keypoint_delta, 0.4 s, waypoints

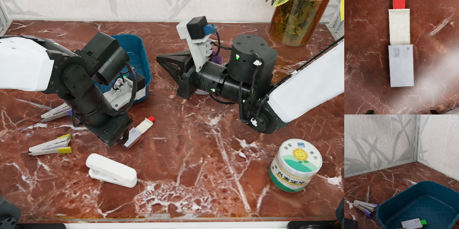R -12 383 474, -86 3 51, 51 1 86, 0. L -111 507 377, 21 95 21, 76 -2 -65, 48. Camera 571, 2 76 65, 100 -2 0

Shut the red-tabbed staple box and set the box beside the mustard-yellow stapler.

R500502500500496500500496500 L504502504497499510503497502
